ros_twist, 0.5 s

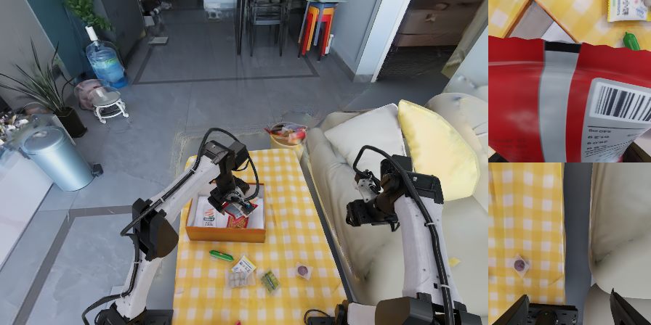R 239 -360 244, 25 2 -97, 9 -100 0, 70. L 341 21 170, -2 -15 -99, -67 74 -9, 85. Camera -104 -21 859, 68 0 -73, 0 -100 0

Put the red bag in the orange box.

right_twist: {linear: {x: 0.000, y: 0.000, z: 0.000}, angular: {x: 0.00, y: 0.00, z: 0.00}}
right_gripper: {position: 0.070}
left_twist: {linear: {x: 0.020, y: 0.127, z: -0.169}, angular: {x: 0.20, y: 0.39, z: 0.33}}
left_gripper: {position: 0.083}
